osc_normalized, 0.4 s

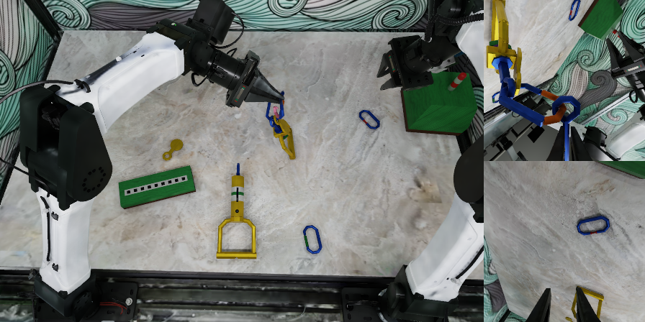R 453 -312 150, 28 21 -94, -92 -23 -32, 24. L 375 -69 189, -22 -88 -42, 52 -47 71, 6. Camera -2 -18 698, 42 3 -91, 2 -100 -2

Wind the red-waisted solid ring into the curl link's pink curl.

[0.063, -0.049, -0.136, -0.138, 0.190, -0.382, 0.48, 0.066, 0.089, -0.098, 0.101, 0.363, 0.109, 1.00]
